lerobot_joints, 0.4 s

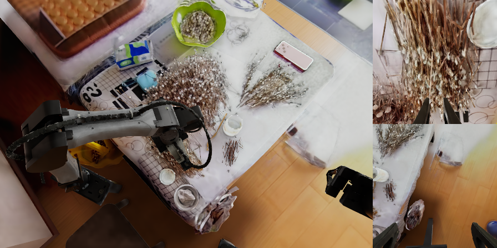R joints -14 78 99 -83 -5 -11, 280 -361 311, 47 -2 -88, -3 -100 1, 93. L joints -44 107 77 -59 0 79, 246 75 64, 1 0 -100, -84 55 -1, 19. Camera 95 -54 786, 31 15 -94, 43 -90 0
{"right_j1.pos": -13.8, "right_j2.pos": 77.6, "right_j3.pos": 98.5, "right_j4.pos": -83.1, "right_j5.pos": -5.3, "right_j6.pos": -10.7, "right_grip.pos": 100, "left_j1.pos": -44.0, "left_j2.pos": 106.6, "left_j3.pos": 76.6, "left_j4.pos": -59.3, "left_j5.pos": -0.4, "left_j6.pos": 79.4, "left_grip.pos": 20}

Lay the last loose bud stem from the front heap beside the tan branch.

{"right_j1.pos": -13.8, "right_j2.pos": 77.6, "right_j3.pos": 98.5, "right_j4.pos": -83.1, "right_j5.pos": -5.3, "right_j6.pos": -10.7, "right_grip.pos": 100, "left_j1.pos": -45.2, "left_j2.pos": 108.3, "left_j3.pos": 77.7, "left_j4.pos": -57.1, "left_j5.pos": -0.3, "left_j6.pos": 81.8, "left_grip.pos": 20}
